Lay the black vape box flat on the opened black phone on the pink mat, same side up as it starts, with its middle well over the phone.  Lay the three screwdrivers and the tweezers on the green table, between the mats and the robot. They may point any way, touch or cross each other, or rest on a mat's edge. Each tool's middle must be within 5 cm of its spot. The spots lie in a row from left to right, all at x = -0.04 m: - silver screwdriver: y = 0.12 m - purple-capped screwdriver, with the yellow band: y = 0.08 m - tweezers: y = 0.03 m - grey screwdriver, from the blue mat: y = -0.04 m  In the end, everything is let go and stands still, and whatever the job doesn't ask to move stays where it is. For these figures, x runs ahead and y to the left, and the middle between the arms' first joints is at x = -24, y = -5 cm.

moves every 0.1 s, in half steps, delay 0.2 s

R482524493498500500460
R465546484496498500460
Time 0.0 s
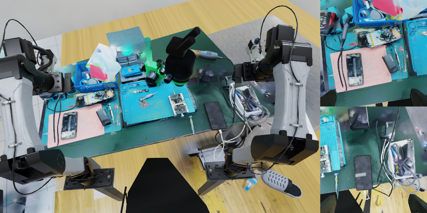C557 R581636372497588547600499507092 L403633358496588547599499510093

R457554476494498500466
R455550472496500498483
R455552474498504496492
R457556472498504496500
R459558472496506498500
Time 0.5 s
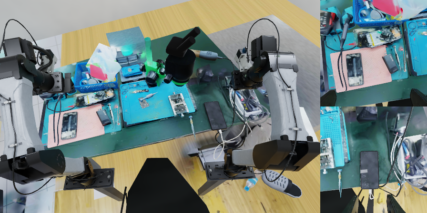C557 R573647369495590543599500512037 L403633358496588547599499510093

R459558472496506498500
R459556474496506498500
R459558474496506496500
R459560476498506496500
R461558476498508496500
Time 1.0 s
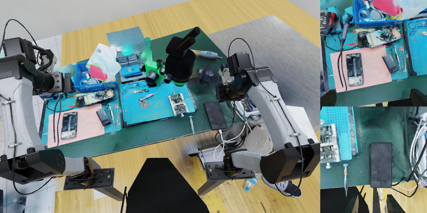C557 R562660364494592539599500514037 L403633358496588547599499510093

R463558476498508498500
R463558476498508498500
R463556476498506498500
R461558476498506496500
R459560478496506496500
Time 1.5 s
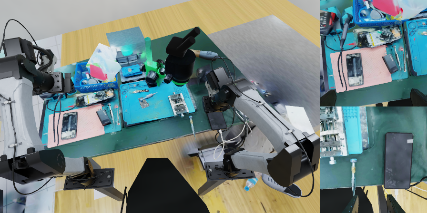C557 R551674359495594535599499516037 L403633358496588547599499510093

R461564478494506496500
R467564480494508496500
R471556482496508496500
R477548485498506496500
R483538487498506496500
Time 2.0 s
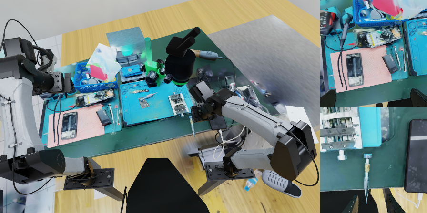C557 R541686355495595532599499517037 L403633358496588547599499510093

R489532489498504496500
R492524494500504496500
R498522496500504496500
R502522498502504494500
R506522498502502494500
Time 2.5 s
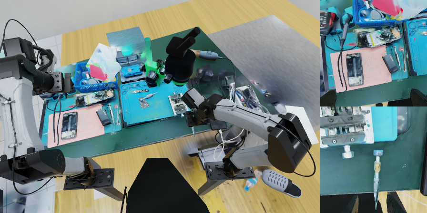C557 R536693352495595530599500516037 L403633358496588547599499510093

R506522498
R506522498
R506522498
R508516498
R506510498
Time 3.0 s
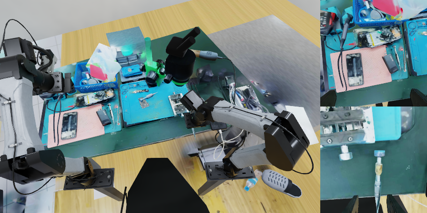C557 R536696352496595530599499515037 L403633358496588547599499510093

R506506500
R506506500
R506506498
R506506500
R506506500
R506504500
R506504500
R506504500
R506504500
R506504500
R504504498
R502504498
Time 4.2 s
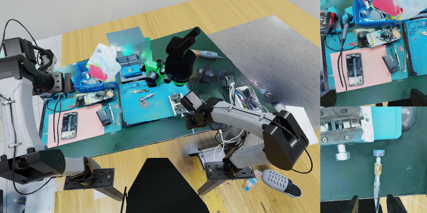C557 R536698352497595530599499515037 L403633358496588547599499510093

hold
hold
hold
R506516498500504500500
R512528497
R516532495498506500500
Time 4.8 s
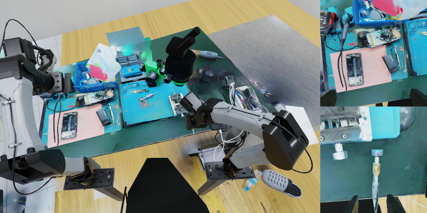C557 R537698352498595531599497515037 L403633358496588547599499510093

R512528497498506500500
R506524500
R506520500
R506518500
R504514500
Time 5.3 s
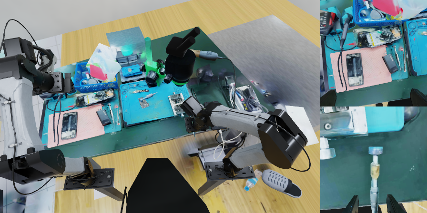C557 R538704351498595531599498514037 L403633358496588547599499510093

R504516502
R504516502
R506512500
R506506500
R504500502
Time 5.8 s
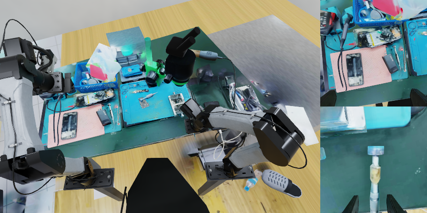C557 R538708351498595531599498513037 L403633358496588547599499510093

R502500504
R504500502
R504500502
R504500502
R504500502
R504500502
R502500502
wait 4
R502500502500500500464
R502498502500500500463
R500498500500500500489
R500498500500500500493
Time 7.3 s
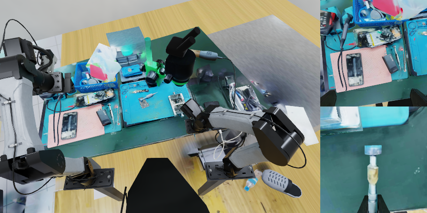C557 R538708351498595531599498512010 L403633358496588547599499510093

R498498500500500500493
R498498500500500500493
R496470504506500502493
R494442508512498507493
R488406491512506509493
R477376481513514511493
R443390487515522513493
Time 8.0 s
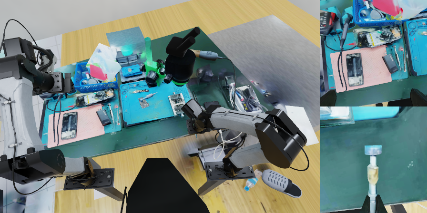C557 R541706349501596529599496511008 L403633358496588547599499510093

R414418497515526515493
R408446499511530513493
R410468497508532508493
R408476501508534508493
R404480503508532508493
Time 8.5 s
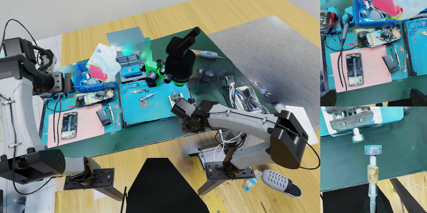C557 R530692345501595532600498501008 L403633358496588547599499510093

R430480504508524508493
R430480502507524510493
R420478502506524508493
R402482499506524508493
R426484500506518508493
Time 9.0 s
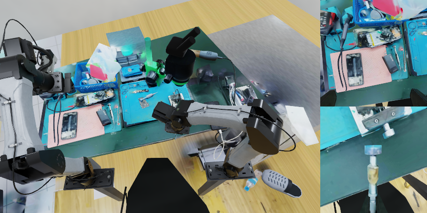C557 R515692344506595532599499485008 L403633358496588547599499510093

R428484498506520508493
R420480498506522506493
R400484497506522508493
R426486496506516506493
R428486496506518506493
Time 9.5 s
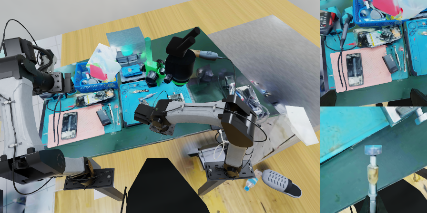C557 R500693343509595531596500472008 L403633358496588547599499510093

R420484494506520506493
R398488492506522508493
R426490492504516506493
R426490492504518508493
R420486492504520506493
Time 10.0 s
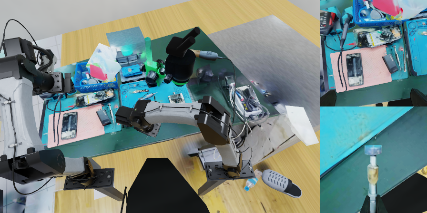C557 R485694343512595530592501460008 L403633358496588547599499510093

R400490489504520508493
R425496486504514508493
R437516487504516508493
R445524487502518506493
R443534487502520506493
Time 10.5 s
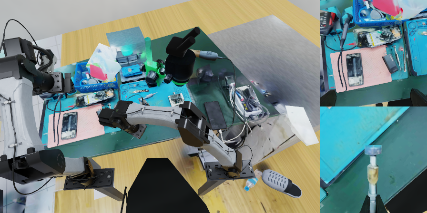C557 R472695342515595529586502449008 L403633358496588547599499510093

R457530484500516504493
R471526482500508504493
R479518485500502506493
R483518485
R491522483
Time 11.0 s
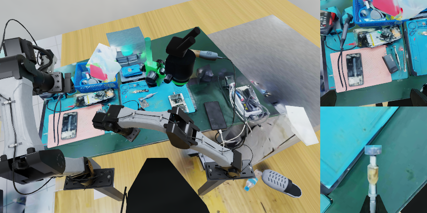C557 R465702343517594528580503440008 L403633358496588547599499510093

R499524482
R499522486
R501520486
R499520486
R499518486
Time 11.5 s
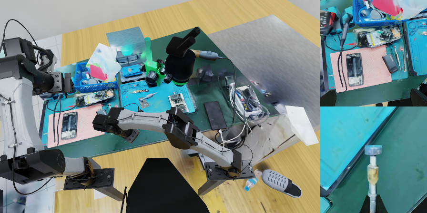C557 R464706342515595529579506439008 L403633358496588547599499510093

R499512486
R499508486
R499506486
R497504486
R499504486
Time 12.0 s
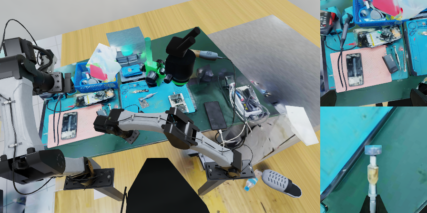C557 R464708342515595529579505439008 L403633358496588547599499510093

R497504486
R497504486
R497506486
R497504486
R497504486
R497504486
R497504486
R497504486
R497504486498498498515
R497504486498498498515
R495504486498498500511
R495504486
R495504486
R495504486
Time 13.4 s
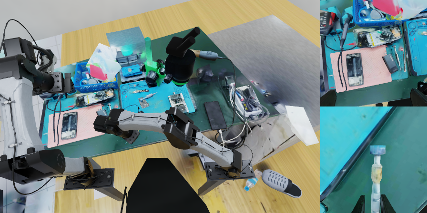C557 R464708342515595529579506439021 L403633358496588547599499510093

R497504486
R497504488
R497504488
R497504490
R496504492
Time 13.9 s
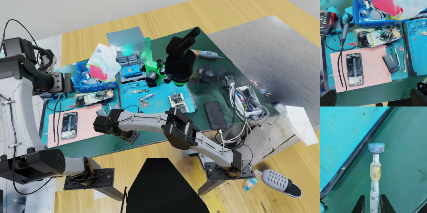C557 R464708342515595529579506439021 L403633358496588547599499510093

R496504492
R496504492
R496504492
R496504492
R496502492
R496502492
R496502492
R498502494
R498502496
R498502496
R498502496
R498502496
R498502496
R498502496
R498502496
R498502496
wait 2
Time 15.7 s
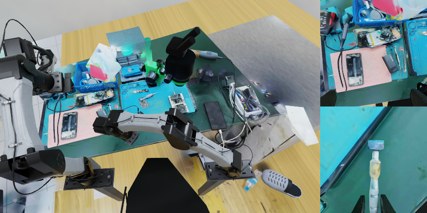C557 R463708341515595529580505440021 L403633358496588547599499510093

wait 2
R490474503502500508500 L508524504500494500473
R480446507505500516500 L518548507500490500473
R492420506505492514540 L524566503496486500488
R504392508507486512540 L520564499496482500500
R515370511507482510527 L514558501498480500500
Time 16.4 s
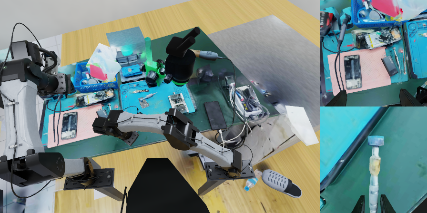C557 R463708340514595528580505440032 L405638360495588548599499511067

R539370518509478511510 L512556501498480502500
R559386523509476511500 L514556501498480502500
R581408528510474505500 L514556501498480502500
R563432525508480502500 L506538496498482502500
R570446534510480501500 L506538496498482502500
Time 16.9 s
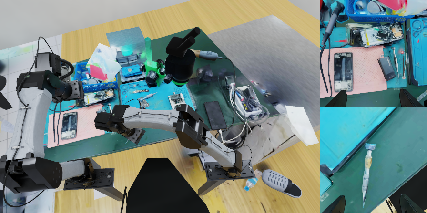C557 R469694338510595529587506450070 L410650362492588546598499519066

R580456538510480501500 L508540500500484502500
R598454539510476499500 L514552501500484502500
R574448538510482503500 L508540498498486502500
R574450536510480503500 L506540498498484502500
R582456535510478501500 L508542502500484502500
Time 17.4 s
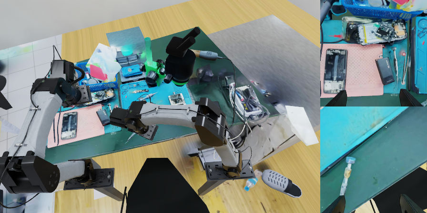C557 R482691340508595529593504462070 L413659362489589544596499527066

R600460536510476497500 L512556501498484502500
R576458532510482501500 L508544498498486502500
R574460530512480501500 L506546500498484504500
R582466531510478501500 L508550502498484504500
R600466532510476499500 L512562501496482504500
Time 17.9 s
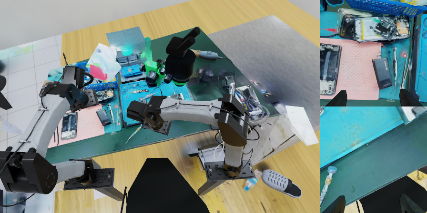C557 R496687344506595531597503475070 L416667363486589544594498534066

R577466528510480501500 L506548498496486504500
R575468524510478501500 L506546498496484504500
R583474525508476498500 L508548502498484504500
R601474526508476496500 L512560503498484504500
R575472522510480499500 L504550496496486504500
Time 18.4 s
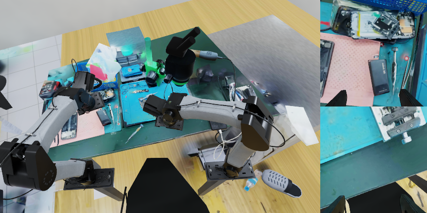C557 R510685347503594533599501487070 L419676365483589542592498540066

R573476520510478499500 L504548496496484504500
R579482518508476496500 L506546500498484504500
R589482519508476496500 L510552501498486504500
R575478516508478498500 L506548496498486506500
R563482513508480498500 L500538494498490506500
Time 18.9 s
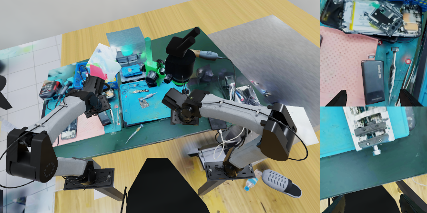C557 R525683350501594534600499499070 L423685366480589540588499547066

R553488511506482498500 L494530494498492506500
R550492507506484498500 L492526494498494504500
R542490506506488498500 L492524494
R538490504508490500500 L494522492
R534490506508492500500 L494520492
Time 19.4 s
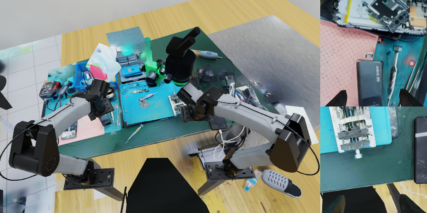C557 R534681353499594534600498510070 L424690367478590539586499550066

R536492504508494500500 L494520494
R534492506508494500500 L494520494
R534492504508496500500 L494520494
R526492503508496500500 L494518492
R522492503506498500500 L494514492
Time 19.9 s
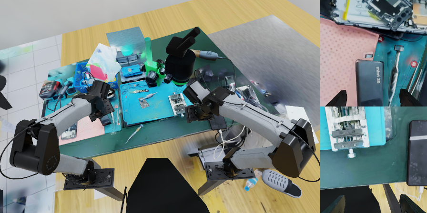C557 R538680353497594534599497515070 L424692367478590539586499551066

R518494501506500500500 L494512494
R518494501506502502500 L494510494
R518494501506502502500 L494510494
R518494501506502502500 L494510494
R518494503508504500500 L494510494
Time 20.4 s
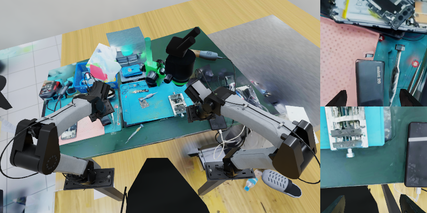C557 R539680353497594534598497517070 L424693367478590539586499551066

R518492503508504500500 L494510494
R518492503508504500500 L494508496
R518492503508504500500 L496504498
R518492503508504500500
R518494503508504500500
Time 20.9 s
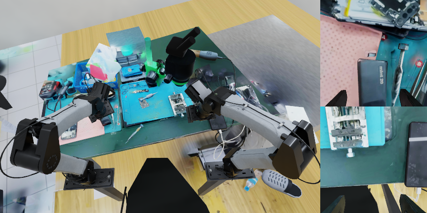C557 R539680353497594534598497517070 L423694366477590538586500551066

R518494503506504500500
R514496505
R512498505
R510498503
R510498503
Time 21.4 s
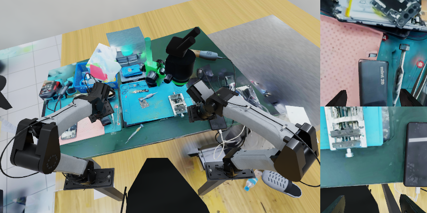C557 R540680353496594535599498516070 L423694366476590538586501552066

R510498503
R510498503
R510498503
R510498505
R506500504
R504500502
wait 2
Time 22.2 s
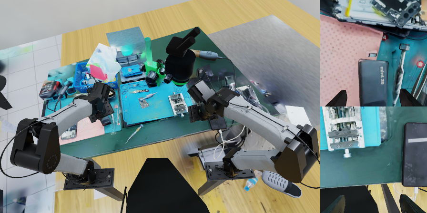C557 R541679353496593536599498516070 L423694366476590538586501552066

hold
L492504508
L483506517
L483518513
L488524507
L492520500
L492522496
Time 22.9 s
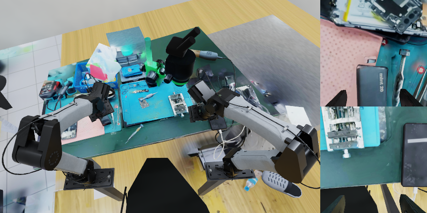C557 R541679354497593536599497516070 L422696368476589539585500552066

L494520500
L494520498
L494520498
L494516500
L494516500
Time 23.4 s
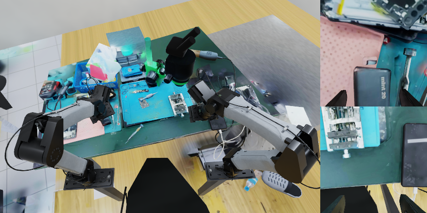C557 R541679354497593536599497516070 L422700368476589539586501552066

L494518498
L494512498
L494508498
L494502500
L494502500
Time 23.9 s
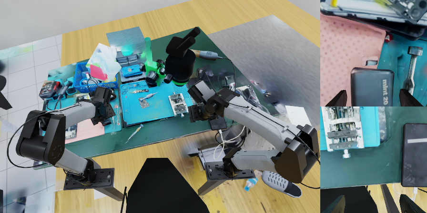C557 R541679354497593536599497516070 L422703368476589538586501552066

L494502500
L494500500
L494500502
L494500502
L494500502
L496500502
L496500502
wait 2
L498500502500502500460
L500498502500502500460
